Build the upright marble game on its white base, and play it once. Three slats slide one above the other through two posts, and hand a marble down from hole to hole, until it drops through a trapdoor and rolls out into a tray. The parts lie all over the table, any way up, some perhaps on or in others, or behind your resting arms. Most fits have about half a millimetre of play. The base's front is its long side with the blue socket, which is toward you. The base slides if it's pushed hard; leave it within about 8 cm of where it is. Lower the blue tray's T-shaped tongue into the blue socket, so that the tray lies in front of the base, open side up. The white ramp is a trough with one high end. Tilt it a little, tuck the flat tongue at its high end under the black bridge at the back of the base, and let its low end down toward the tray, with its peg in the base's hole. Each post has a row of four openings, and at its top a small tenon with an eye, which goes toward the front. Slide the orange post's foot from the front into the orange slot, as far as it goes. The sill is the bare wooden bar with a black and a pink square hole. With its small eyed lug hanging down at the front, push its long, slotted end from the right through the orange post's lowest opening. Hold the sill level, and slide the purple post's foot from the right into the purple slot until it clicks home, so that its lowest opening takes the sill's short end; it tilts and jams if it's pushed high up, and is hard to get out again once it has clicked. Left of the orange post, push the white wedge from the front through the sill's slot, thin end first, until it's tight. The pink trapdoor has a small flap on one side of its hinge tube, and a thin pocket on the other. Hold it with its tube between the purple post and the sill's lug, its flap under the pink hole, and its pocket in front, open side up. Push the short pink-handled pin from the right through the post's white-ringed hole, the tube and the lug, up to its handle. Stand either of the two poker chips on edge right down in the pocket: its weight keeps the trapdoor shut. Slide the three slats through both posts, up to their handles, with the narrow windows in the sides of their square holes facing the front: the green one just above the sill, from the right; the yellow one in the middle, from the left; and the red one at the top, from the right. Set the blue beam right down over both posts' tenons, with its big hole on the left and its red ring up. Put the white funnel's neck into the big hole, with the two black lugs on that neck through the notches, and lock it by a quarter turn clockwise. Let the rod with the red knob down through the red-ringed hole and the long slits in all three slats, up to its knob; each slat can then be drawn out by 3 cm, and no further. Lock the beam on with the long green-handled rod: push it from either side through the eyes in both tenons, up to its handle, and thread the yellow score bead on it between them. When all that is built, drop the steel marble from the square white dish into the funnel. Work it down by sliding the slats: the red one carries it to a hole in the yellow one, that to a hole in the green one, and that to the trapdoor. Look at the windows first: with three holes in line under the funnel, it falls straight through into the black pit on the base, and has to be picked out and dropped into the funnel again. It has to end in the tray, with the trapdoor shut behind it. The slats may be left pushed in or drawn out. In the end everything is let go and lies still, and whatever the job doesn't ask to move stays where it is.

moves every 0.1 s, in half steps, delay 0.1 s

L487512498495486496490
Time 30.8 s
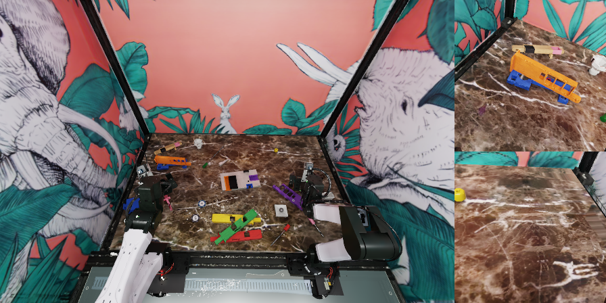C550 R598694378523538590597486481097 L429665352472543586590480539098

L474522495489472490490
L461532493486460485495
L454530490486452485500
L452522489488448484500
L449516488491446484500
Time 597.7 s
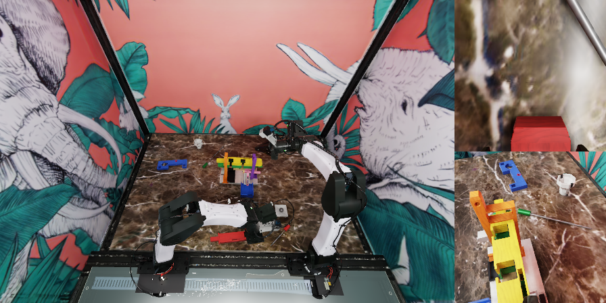C550 R536664391414546523527503596000 L535714311526597502511500401059

L499512498
L498512497
L498512497
L498512497
L499510498
L497510499
L497510499
L497510499
L497510499
L497510499
L497510499
L497510499
L497510499
L497508499
L499504498
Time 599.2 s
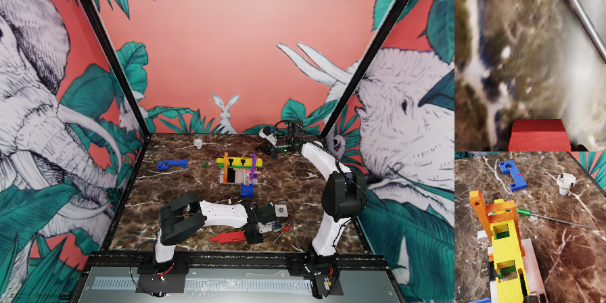C550 R536664391414546523527503596000 L535716311525597502511499401059

hold
hold
hold
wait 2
L499500503501498502463
L499500503500500500463
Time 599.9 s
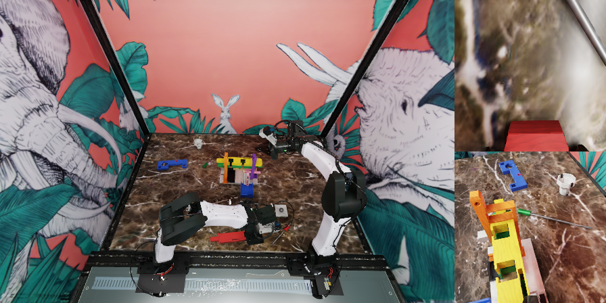C550 R536664391414546523527503596000 L535716311525597502511499401051

L498500501500500500480
L498500501500500500487
L498500501500500500487
L498500501500500500487
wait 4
R490486487492498502540 L498470501
R480474477483498503540 L498440501
R474460467474498504527 L499410503
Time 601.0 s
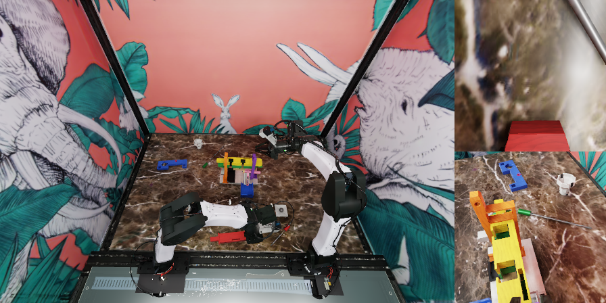C550 R536664391414546522528505596027 L534716310525597502511499401036

R472456468479498503500 L505404504
R465448456471496506500 L504412502507514496490
R461446442459496505500 L495434499512530500490
R465448432453496507500 L488450495516542504490
R470456425447496508500 L488452495519550505490
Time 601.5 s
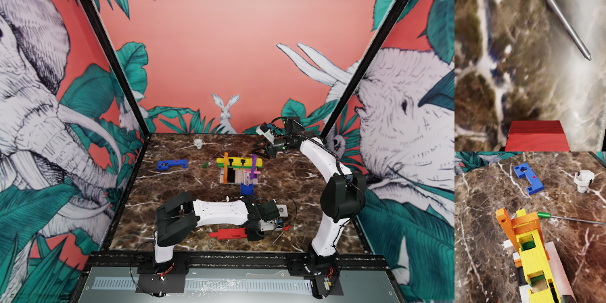C550 R531658385413548515527521594041 L534707310522597502505501400036

R485476419442496508500 L494446497520554502490
R494484418442496508500 L496440500522556501490
R500490417445496509500 L497440499523556500490
R503494415445494509500 L495442499523558500490
R508506412443494510500 L495442499522558501490
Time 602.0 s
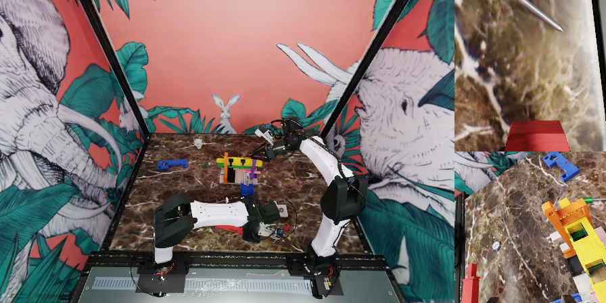C550 R529655373412547500526549583041 L531705309518598505475510404036

R513514416441494509500 L494444501522558501490
R518518415441496509500 L494444501522556501490
R519512417443496510500 L496442500522556501490
R521510421446496511500 L495442499522556501490
R519504426452496512500 L496444500521552500490
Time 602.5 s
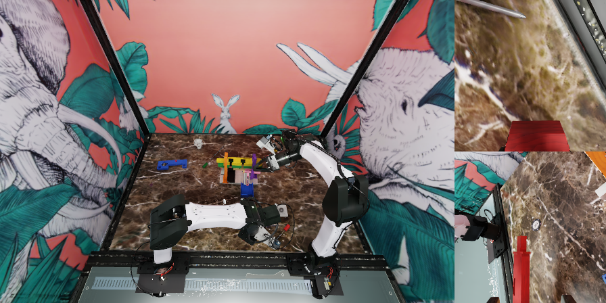C550 R531661359411542483524575562041 L529702308516598509445517418036

R514498441462496511500 L498448501518542499490
R507490461476498510500 L497450502518544499490
R503484477487498510500 L494450501517548502490
R502484487493500509500 L493448500520552502490
R501484490494500506500 L490448499521554504490
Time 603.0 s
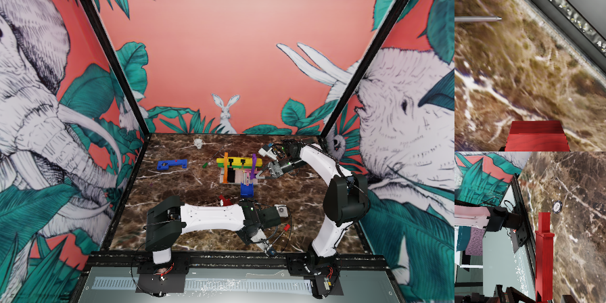C550 R533662351410537475521585549041 L528699308516598513424521438036

R501486490494500506500 L491448496523556503490
R501486490494500506500 L489448497521556504490
R501486490494500506500 L487452498521556504490
R501486490494500506500 L484454500521554504490
R501486490494500506500 L487462501516542504490
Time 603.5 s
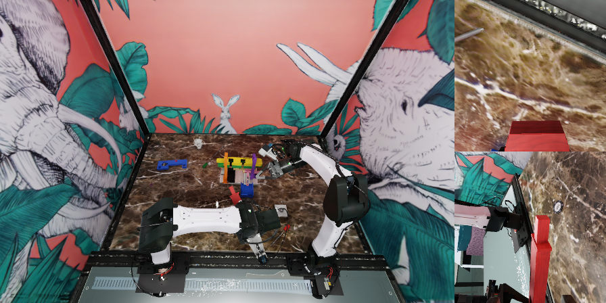C550 R533662351410536475521585548041 L527694307518597518408523467036

R502488492496500505500 L486464499516542504490
R501490495 L485464497516544504490
R501494497 L485466497514536504490
R500496500 L488468500510524501490
L492472502507514500490
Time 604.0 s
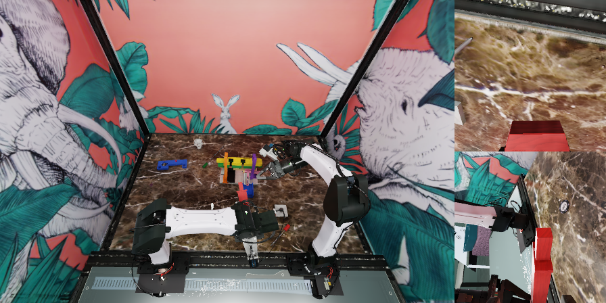C550 R533661350410534474519586546041 L525692307519596521403522490036

L494476501506510499490
L493476500503506498490
L495476499503504498490
L495476499
L495476499
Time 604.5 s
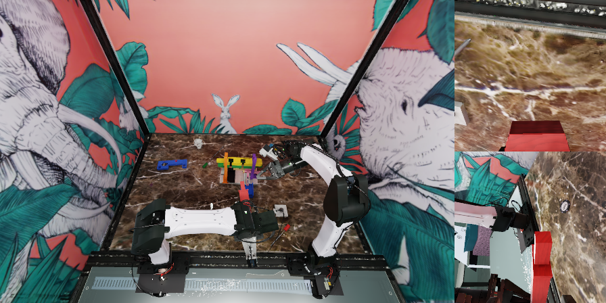C550 R533661350410534474519587546041 L525691307519596522402521494036

L496476500
L494476501
L496478500
L498478501502504496490
L498480501
L498480501
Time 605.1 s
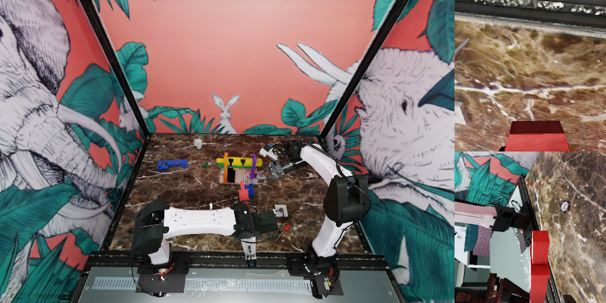C550 R533661350410534474519587546041 L525691307519596522402520495036

L498480501
L498480501
L498480501
L498480501
L500482500
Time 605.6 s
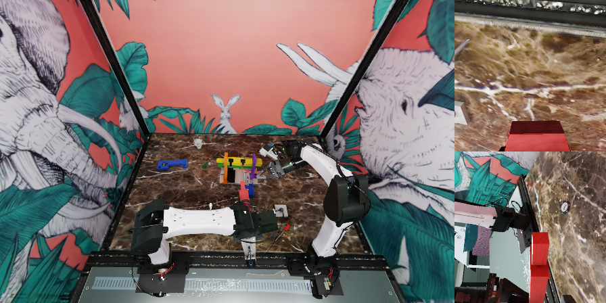C550 R533660350410534474519586547041 L524690307519596522402521495036

L501488502
L503494501
L503494501
L505494501
L505494501
L505494501
L505494501
R475514494 L505494501
R454524490499500503500 L505494501
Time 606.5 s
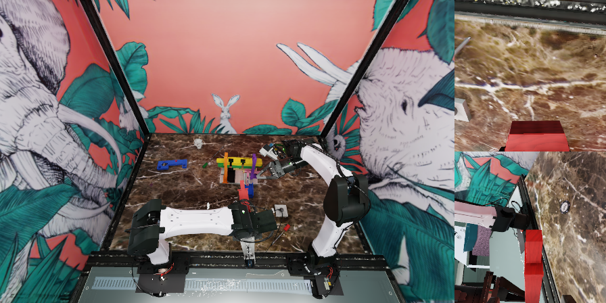C550 R533661350409534474519586547041 L524689307520596522402521496036

R445530486 L505494501
R442526483498500504500 L503496501
R459514497
R465508500
R469506499
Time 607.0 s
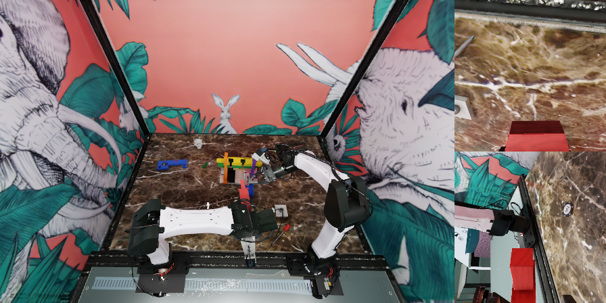C550 R525666348409532473518588544041 L524688307520595522402522496036

R469506490
R475502494
R478502494
R480504493
R478506490
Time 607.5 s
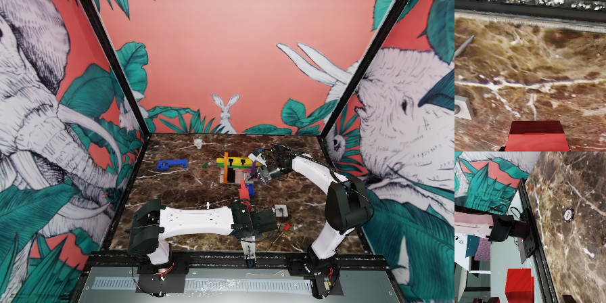C550 R522667348409532474518588544041 L524688307520595522402522496036

R477506488
R478506490
R483504491
R490502494
R492500495
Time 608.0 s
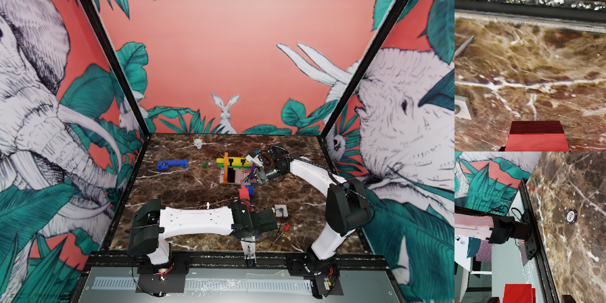C550 R519668347409531474518588543041 L524688307520595522402522496036

R494502494
R494502494
R496502493
R496502493
R495502491
R495502491
R496502493
R495502491
R496502493
R496502493
R495502491
R495502491
R496502493
R496504493
R496504493
R496504493
R495504491
R495504491
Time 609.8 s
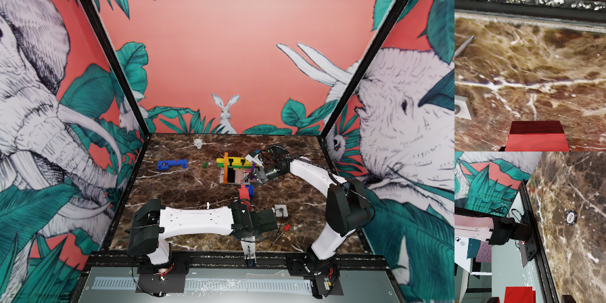C550 R518667347408531474518588543041 L524688307520595522402522496036

R494502494
R495502496
R495502496
R495502496
R495502496503500498464
R495502496503500498464
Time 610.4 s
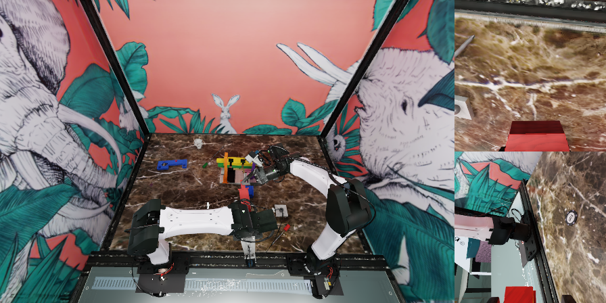C550 R518667347408531474518588544022 L524688307520595522402522496036

R495502496503500498484
R498504497503500498491
R498504497502500496491
R498504497502500496491
R498504497
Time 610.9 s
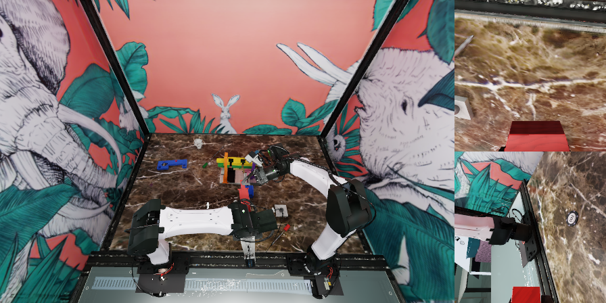C550 R518667347408531474517588544016 L524688307520595522402522496036

R498504497
R498504497
R498504497
R498504497
R498504497
R499506498
R499506498
R499506498
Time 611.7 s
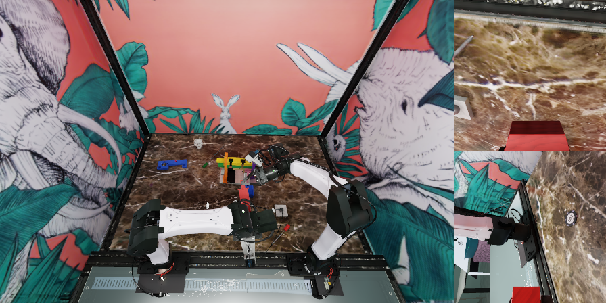C550 R518667347409532475518588545016 L524688307520595522402521496036

R499506498
R499506498
R499506498
R499506498
R499504498
R499504498
R499504498
R499504498
R500504500
R502504499
R502504499
R502504499
R502504499
R502504499
hold
R502504499
L503502501500500500516
L503500501502500499516
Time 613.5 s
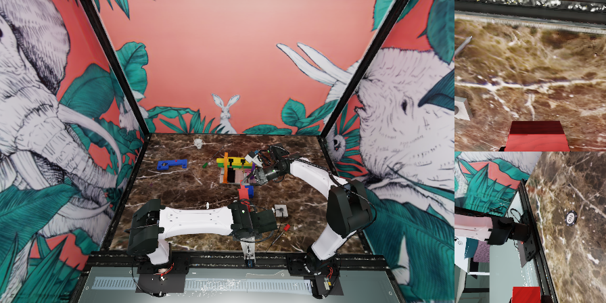C550 R518667346409532475518588545016 L524688307520595522402521496037

L503502501500500500512
R499492503
R499488503497500506490 L498504497
R499488503497500506490 L498504497
R499488503497500506490 L497504495
